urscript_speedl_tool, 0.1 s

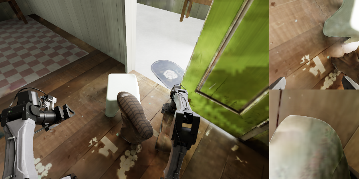R 256 787 461, 1 100 3, 93 0 -36, 81. L -344 582 324, 24 85 47, 86 -41 31, 92. Camera 859, 1 75 67, 100 -1 0

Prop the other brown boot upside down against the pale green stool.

speedl(in_tool([0.000, 0.000, 0.000, 0.00, 0.00, 0.00]), a=5) # right
rq_move(144) # right
speedl(in_tool([-0.042, -0.057, -0.019, 0.26, -0.06, -0.05]), a=5) # left
rq_move(0) # left
